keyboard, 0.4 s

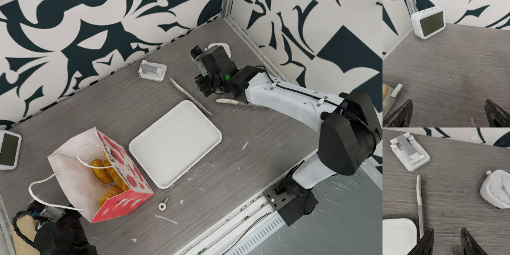R 40 634 396, -32 76 57, 79 -12 60, 35. L -417 687 -7, -63 42 65, 71 -3 71, 92. Camera 756, 0 95 32, 100 0 0

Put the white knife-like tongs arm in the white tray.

R> a24 r8 w7 k6 q2 l3 x1
